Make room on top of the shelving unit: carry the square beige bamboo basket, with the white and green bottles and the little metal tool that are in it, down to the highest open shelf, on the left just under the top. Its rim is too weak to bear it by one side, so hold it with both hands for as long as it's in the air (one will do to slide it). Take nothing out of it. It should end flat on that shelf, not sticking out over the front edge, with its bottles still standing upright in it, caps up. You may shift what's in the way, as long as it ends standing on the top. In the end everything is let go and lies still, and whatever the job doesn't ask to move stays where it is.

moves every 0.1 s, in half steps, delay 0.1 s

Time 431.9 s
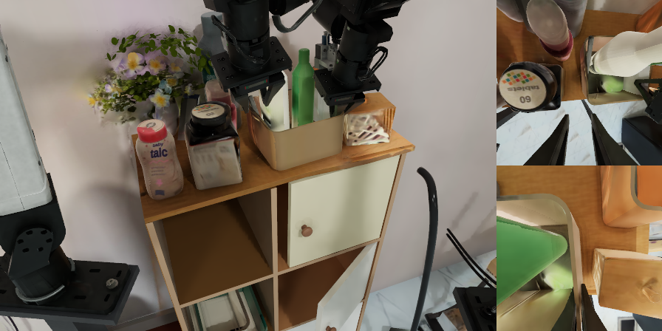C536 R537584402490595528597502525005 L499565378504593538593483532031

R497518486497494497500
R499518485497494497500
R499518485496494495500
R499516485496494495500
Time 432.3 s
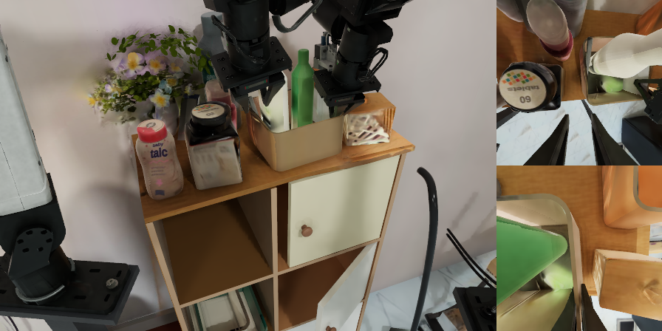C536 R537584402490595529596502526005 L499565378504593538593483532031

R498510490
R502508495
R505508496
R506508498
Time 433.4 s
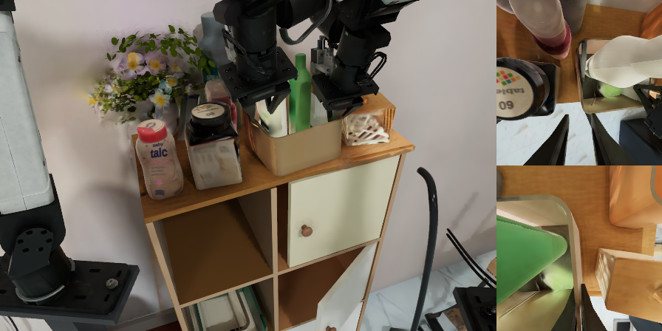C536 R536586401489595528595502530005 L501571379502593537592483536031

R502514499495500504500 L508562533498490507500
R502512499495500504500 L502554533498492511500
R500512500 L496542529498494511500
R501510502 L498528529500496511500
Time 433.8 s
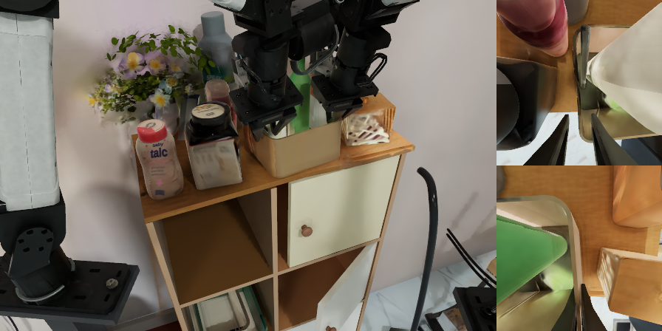C536 R535586400488595527595503531005 L502583382496594533591490539031

R503508501 L500512528503496507495
R501508502 L501502525504496505495
R498508501 L498498524504496505490
R497506499 L496496523506496504492
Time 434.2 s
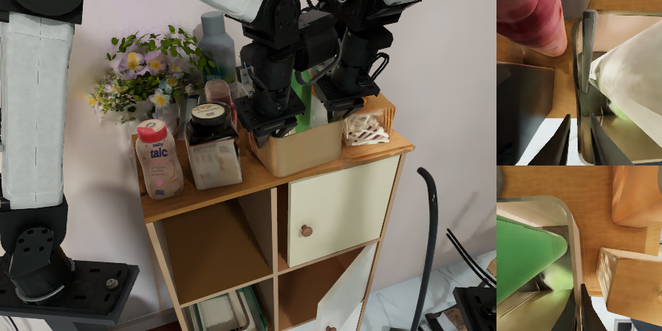C536 R536586400487595527595504530005 L503586383493595532591493540024

R497504499 L495496521506498504492
R498504501 L494496519505498502495
R498502501 L494496519503498503491
L494496517503498503492
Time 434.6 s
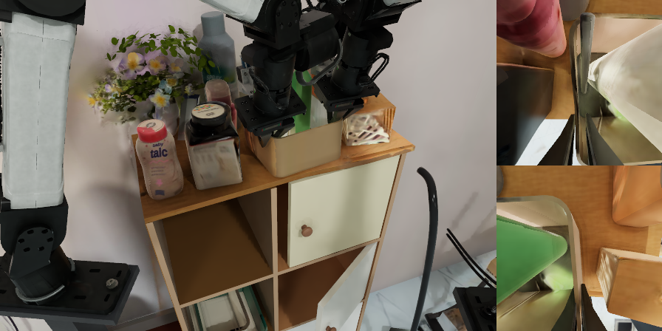C536 R536586400487596527595504530005 L503586384493594532591493540013

L496496517503498503495
L499496515
L500496513
L501496508
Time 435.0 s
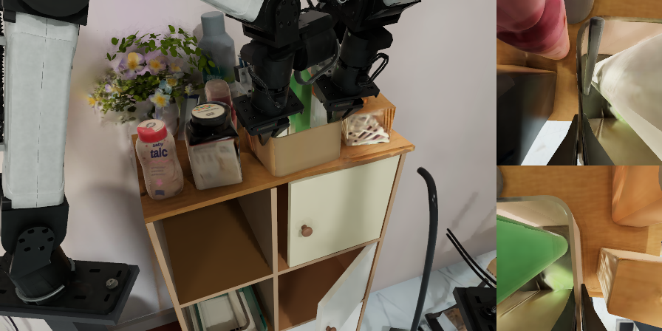C536 R536586401487595527596505529005 L502587384491595531590494542005

L503496507
L502496506
L502496506
R500502496 L502496506
R500502496 L502496506
L502496506
R501502497 L501496504
R501502497 L503496503
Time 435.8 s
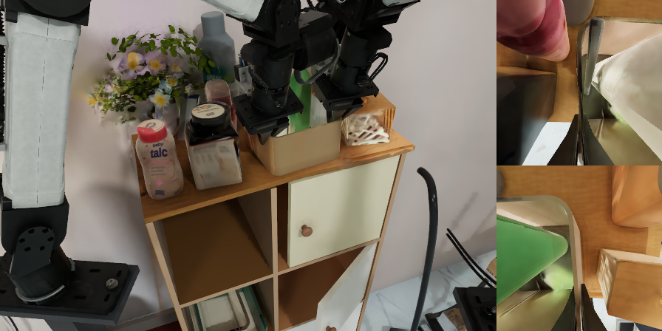C536 R536586401487595527596505529005 L502587385491594532591495542005

R500502496 L503498503
R500502496
R502502495
R502502495
R500502496
R503502497
R502502495
R501502497
R500502496
R502502495
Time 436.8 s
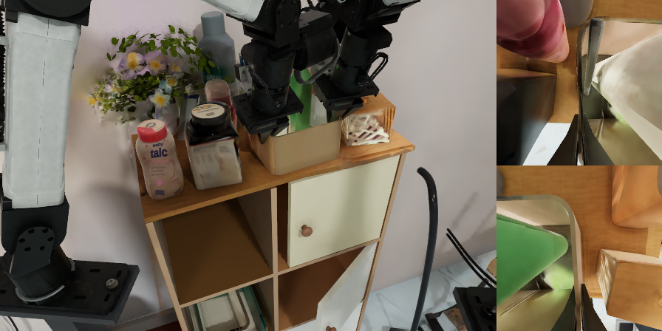C536 R536586401487595527595505529005 L502586385491594532591495541005

R501502497
R501502497
R501502497
R501498497499500498505 L503494501502500499496
R500496500 L503490501
R500486500 L502482499
R498476501 L502472499501498497505
R497460499 L502456499
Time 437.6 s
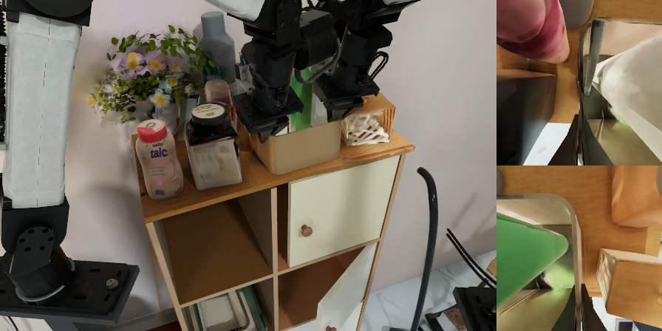C536 R536586401487596526595505529005 L502586386490594533591495541004

R499448498 L501444497
R500440494 L503438490
R501436487 L505436485
R503442484 L506442483504498494500
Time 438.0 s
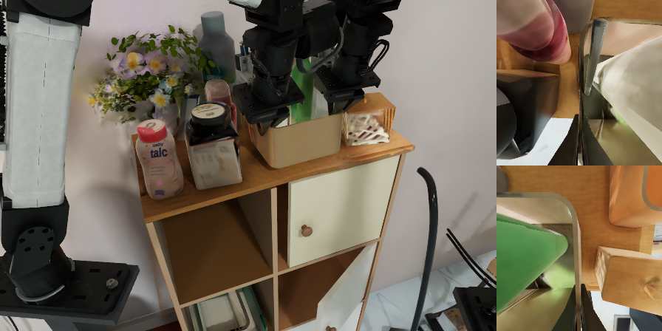C536 R536582400488596524595504530004 L502582385488594531591498541004

R503446484505502502500 L506448483504498492500
R499452492508502504505 L504456488505496492500
R497458497508502504500 L504462492505496492500
R496462500508502505500 L502466495505496492500
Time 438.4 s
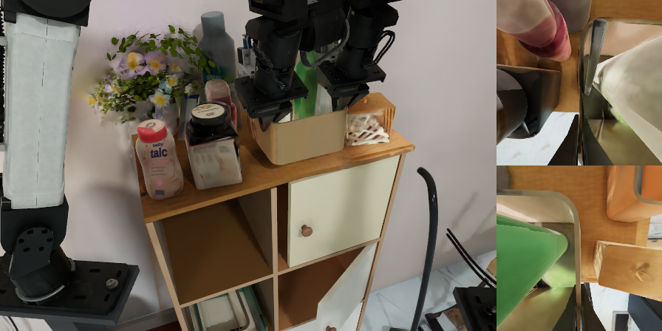C536 R537580398489597522595504530004 L503579384488594531592499540004

R494462502508502505500 L500466496505496492500
R494462502508502505500 L500466496505496492500
R494462502508502505500 L500466496505496492500
R494466502508502505500 L499470498504496492500
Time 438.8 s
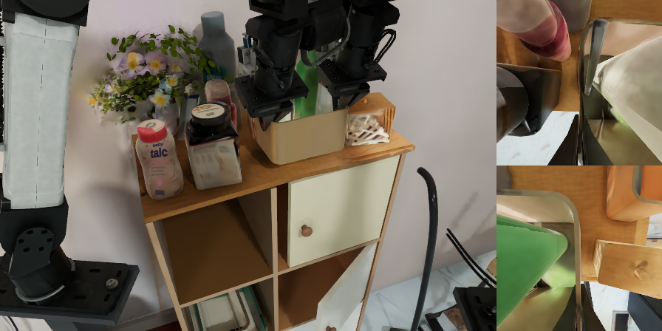C536 R537578398489597523595504529003 L503578383488594532591498540004

R493476505508500504500 L499480498502496495500
R494488507 L501492497
R494498507 L503500497
R494500507 L503504497
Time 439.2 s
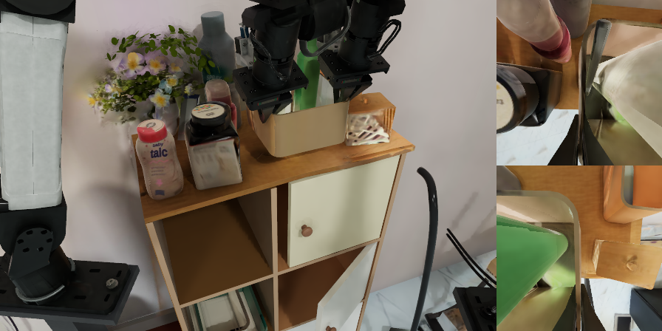C536 R537575397488596525596505529003 L503574383489593535591495541004

R494500507 L503504497
R496500506 L503502497
R496500506 L503502497
R496500506 L503504497
R496500506 L503504497
R496500506 L504504499
R496500506 L504502499
R496500506 L504502499
R498500505 L504502499
R498500507 L504502500
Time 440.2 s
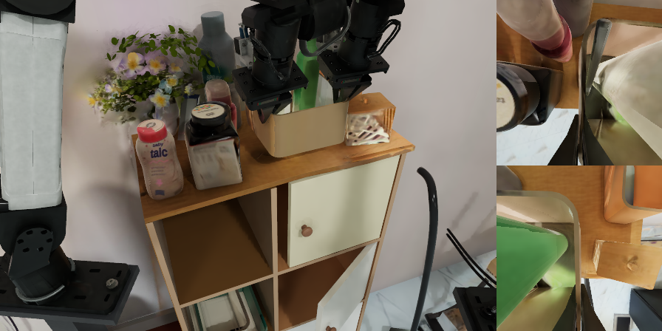C536 R537575397488596525595505530003 L502574383489593534591495542004

R498500507 L504502500
R498500507 L504502500
R498500505 L504502500
R498500505 L504502500
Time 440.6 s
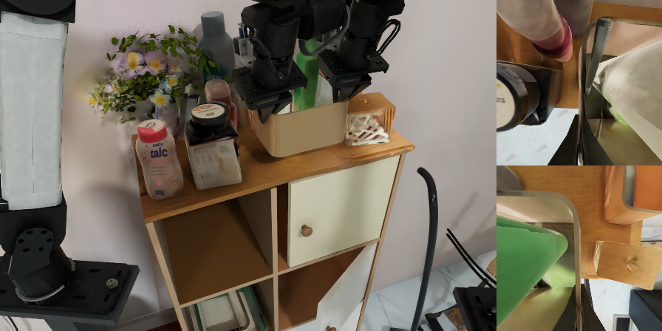C536 R537575398487596526595504530003 L502574383489594533591495542004

R500502504 L504502500
R500502494 L505502492501502497500
R503502484499504503500 L506502483
R509502456 L510502458500502496500
R514502429500506504500 L514502433500504496500
R522500392499508503500 L519502397500506496500
R525496373499508503500 L522498381500506496500
R523498366500508504500 L519500373501506497500
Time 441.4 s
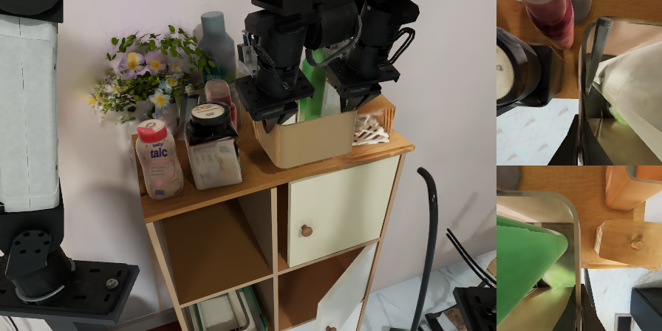C536 R539575387488596526596504528003 L505574373491594533591495540004

R520502365500508504500 L516504370
R514508365500508504500 L512508372500504500500
R512510365500508504500 L508510373
R506516368498510505500 L504516373500502500500
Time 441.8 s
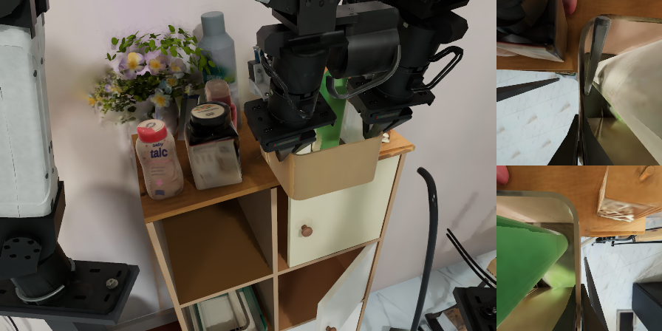C536 R543574366489596527596503527003 L508574352492594533593495537004

R504522366497510503500 L499520377
R492532381497512503500 L487530392504502499500
R483540397498514505500 L477540408
R470552432500514504500 L466552442506502498500
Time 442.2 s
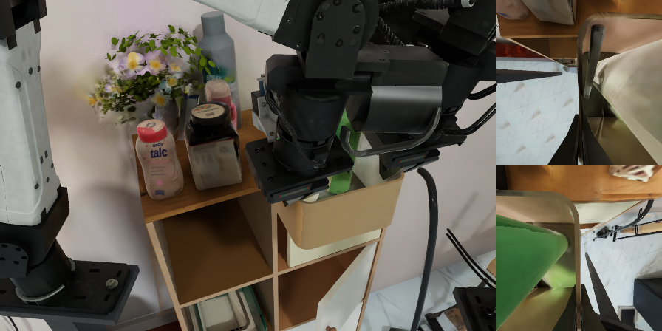C536 R542577344489596527596503527003 L508577331492595531593497535004

R464560456500516504500 L458562469507504497500
R449578489504516505500 L444578499510504498500
R435596509505514507500 L431594515511504500500
R430610524507512506500 L425608528513502501500
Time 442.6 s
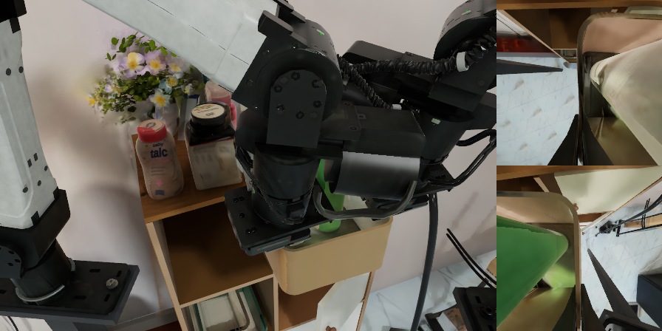C536 R536587335490597524597503525004 L501586322494596528594496534004

R431614532508508505500 L427612534513500501500
R434614535508508505500 L432614536513500501500
R437614538509506507500 L435614537515500499500
R440616535508506505500 L440618535515500499500
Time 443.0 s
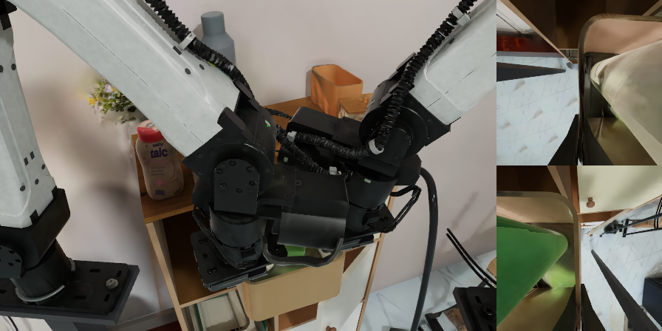C536 R524605337489597523597505525004 L489604324492596528593497536004

R443616536510504503500 L442620534514500497500
R444612534511504502500 L444618532515500499500
R445608531511506502500 L443614530514502497500
R451600529511506502500 L448606528514502497500
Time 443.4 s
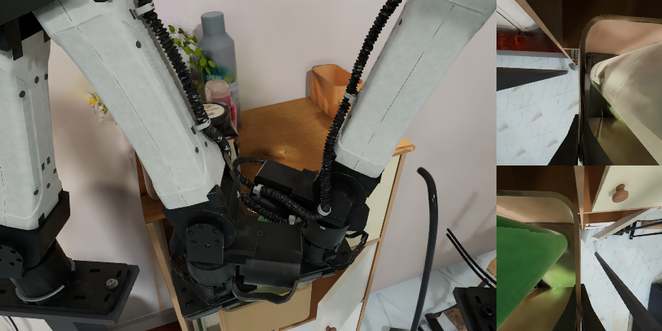C536 R515622340488597522596506527003 L480620326491596528593498538004

R453592528511508502500 L448600528513502495500
R462574525511508502500 L457582527515504494500
R468560523510508503500 L463566527515504494500
R479538523510508505500 L473544525514504497500
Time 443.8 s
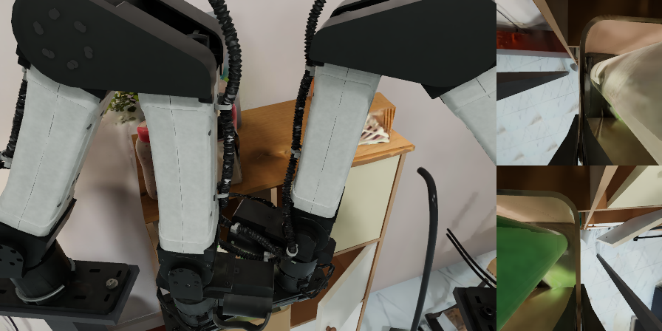C536 R507640341489597522596505528003 L472639327491596527592498539004

R482524521510508505500 L477528524515504499500
R487510522511508507500 L481512524515504499500
R489502521511508507500 L481504524515504501500
R489498521511508507500 L481500524515504501500
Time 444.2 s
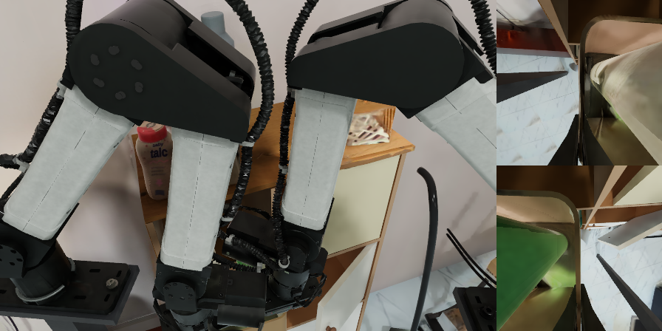C536 R506645341490597521596504528003 L471643327492596527592497539004

R489498521511508507500 L481500524515504501500
R489498521511508507500 L481500524515504501500
R489498521511508507500 L481500524515504501500
R491498521511508507500 L485498523513504501500
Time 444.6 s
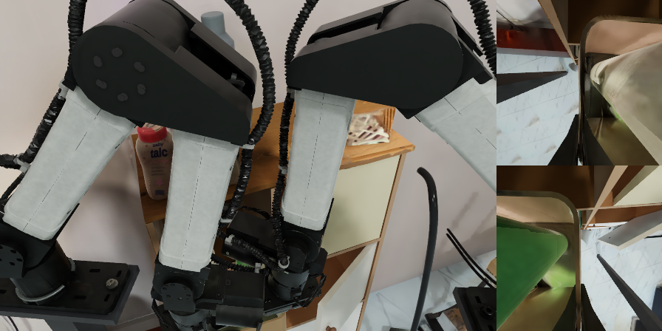C536 R505645341489597522596504527003 L470644327493596528592496539004

R496498517510508503500 L488496519511504502500
R500498511505506502500 L492496514510502503500
R503500507 L496498508505502502500
R504500505 L499498503
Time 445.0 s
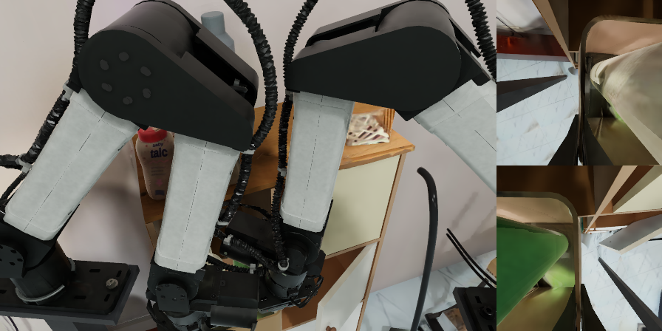C536 R504644343488596526596505526004 L469644329493594532593494537004

R505500502
R505500502
R505502502
R504504505 L498502505
R505506509 L497504510
R504512522500500500500 L497508520502498499500
R502516533 L499514530
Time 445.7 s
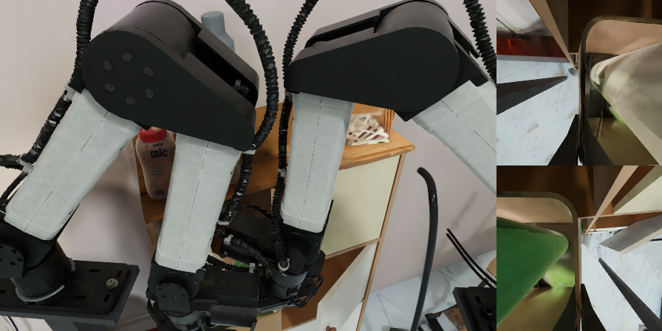C536 R504645344487595527597506525004 L468644330492594533593495537004

R499518543498496501500 L497516537502498495500
R498516546496494501500 L496516540502498493500
R497516544496492501500 L497514537502496493500
R497516544494490502500 L496516536500496494500
